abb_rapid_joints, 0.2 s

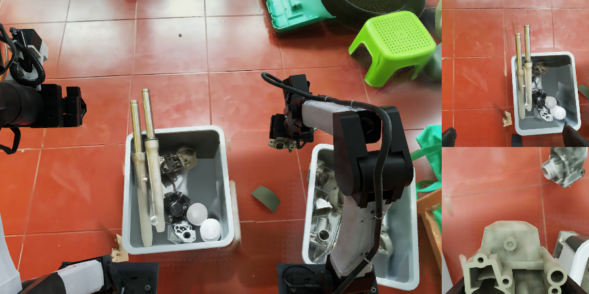R joints 9 121 71 -25 5 14, 417 -193 210, 26 -3 -96, -9 -100 1, 72. L joints 13 77 100 -84 7 10, 278 296 561, 49 -1 -87, 2 -100 2, 92. Camera -26 4 1056, 43 0 -90, 1 -100 1
T_ROB_R: MoveAbsJ [9.5,120.8,70.8,-25.4,4.7,13.8], vmax, fine, tool0;
T_ROB_R: g_MoveTo 71.9;
T_ROB_L: MoveAbsJ [13.1,77.3,99.6,-84.0,7.2,10.1], vmax, fine, tool0;
T_ROB_L: g_MoveTo 91.8;

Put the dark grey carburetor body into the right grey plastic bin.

T_ROB_R: MoveAbsJ [5.7,110.3,62.4,-24.1,3.7,10.4], vmax, fine, tool0;
T_ROB_R: g_MoveTo 31.3;
